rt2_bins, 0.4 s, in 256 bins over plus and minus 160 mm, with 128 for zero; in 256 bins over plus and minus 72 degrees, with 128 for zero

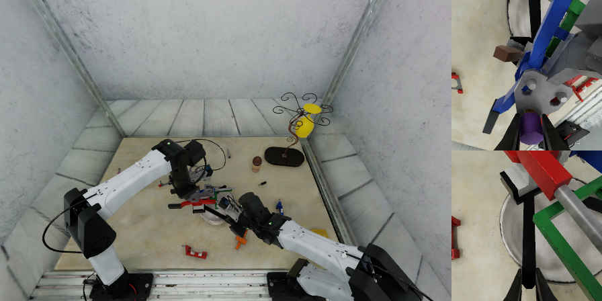R 206 -66 84, 33 62 -71, 88 -48 0, 15. L 269 92 170, 0 0 -100, -84 -54 0, 20. Camera -55 -55 792, 66 -1 -75, -1 -100 0

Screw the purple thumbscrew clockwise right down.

0 128 128 128 128 128 128 255 128 128 130 127 127 129 166
